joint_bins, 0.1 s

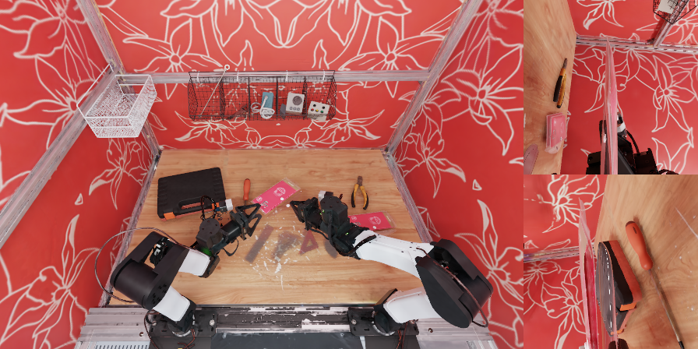R joints 36 83 36 26 -4 90, 332 -50 153, 72 60 -35, -28 -21 -94, 1. L joints -27 89 16 72 24 -94, 298 77 156, 64 -77 -1, 7 5 100, 59. Camera -133 58 875, 64 0 -77, 0 -100 -1

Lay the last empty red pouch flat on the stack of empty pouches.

113 113 119 116 121 124 0 125 120 122 122 123 131 163
